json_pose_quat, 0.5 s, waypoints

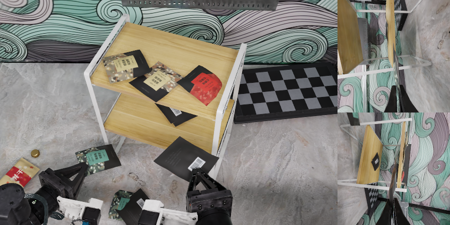R 173 -53 332, 96 19 -22, 22 5 97, 3. L 267 190 177, 81 -57 -17, -15 8 -99, 3. Camera -126 0 924, 59 0 -81, 0 -100 0
{"right": {"position": [0.173, -0.053, 0.332], "rotation": [0.398, 0.494, 0.606, 0.480], "gripper": 0.003}, "left": {"position": [0.267, 0.190, 0.177], "rotation": [0.289, -0.360, 0.674, -0.577], "gripper": 0.003}}

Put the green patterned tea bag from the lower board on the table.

{"right": {"position": [0.166, -0.156, 0.155], "rotation": [0.373, 0.564, 0.627, 0.386], "gripper": 0.000}, "left": {"position": [0.304, 0.257, 0.100], "rotation": [0.293, -0.443, 0.700, -0.478], "gripper": 0.000}}
